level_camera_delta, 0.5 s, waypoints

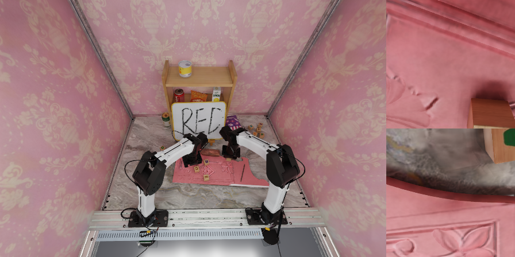R 216 821 407, 2 100 -2, 98 -2 -20, 29. L -14 806 357, -3 100 -2, 96 3 28, 53. Camera 894, -1 79 62, 100 1 0

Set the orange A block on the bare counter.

R595525592504560502483 L534498476502508498501
